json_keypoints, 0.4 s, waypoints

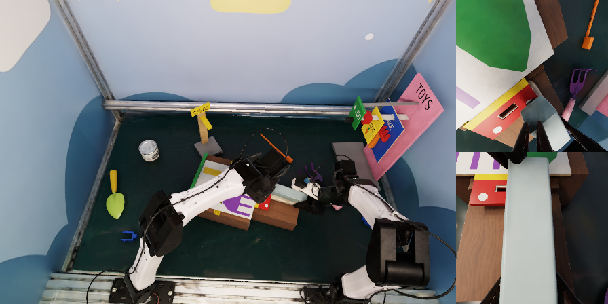R 300 -198 88, 18 70 -69, 97 -26 -1, 44. L 314 -86 136, 31 -30 -90, 65 -62 43, 10. Camera -100 17 963, 56 4 -83, 4 -100 -1
{"right": {"points": [278.8, -281.7, 171.4, 269.7, -189.8, 88.5, 331.3, -206.2, 88.0]}, "left": {"points": [277.2, -49.1, 243.8, 324.2, -94.9, 142.2, 304.6, -76.1, 129.1]}}

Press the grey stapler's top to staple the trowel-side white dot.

{"right": {"points": [279.3, -281.6, 169.7, 274.7, -192.0, 85.7, 326.3, -205.8, 85.1]}, "left": {"points": [276.4, -46.7, 221.0, 312.7, -85.9, 112.5, 293.0, -65.0, 102.6]}}
